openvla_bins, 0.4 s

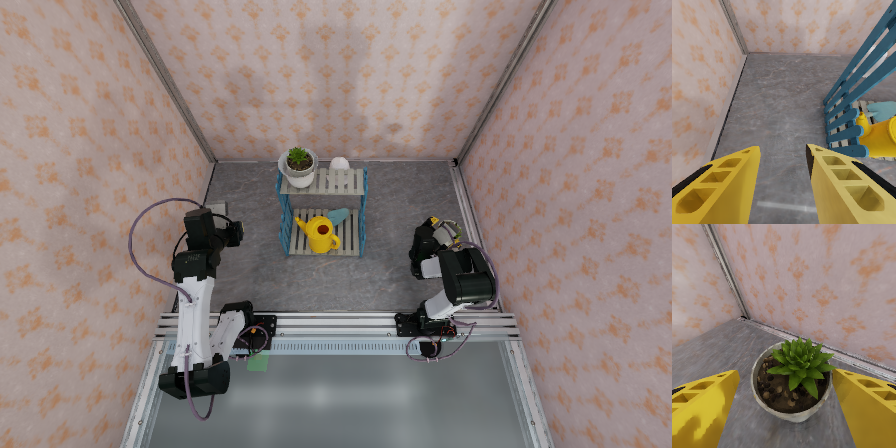R 407 28 1008, 74 -44 50, 62 73 -27, 93. L -331 8 836, -7 -33 94, 99 -9 4, 44. Camera 985, -1 -50 -87

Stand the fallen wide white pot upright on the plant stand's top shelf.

106 131 112 129 128 124 255 128 128 128 128 128 128 119
